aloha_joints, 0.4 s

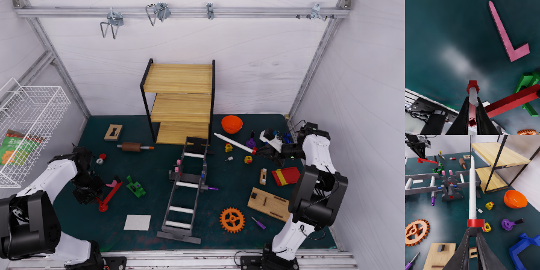R joints -22 102 84 -69 -56 -89, 364 -301 187, 35 76 -55, 92 -39 5, 12. L joints 11 86 57 -65 1 -35, 224 343 69, -5 -4 -100, 71 -71 -1, 12. Camera -139 -67 873, 66 0 -75, -1 -100 0
[0.186, 1.497, 0.986, -1.126, 0.025, -0.604, 0.13, -0.386, 1.777, 1.467, -1.198, -0.985, -1.555, 0.13]

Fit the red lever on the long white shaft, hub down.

[0.061, 1.673, 1.357, -1.230, 0.028, -0.093, 0.00, -0.386, 1.777, 1.467, -1.198, -0.985, -1.555, 0.00]
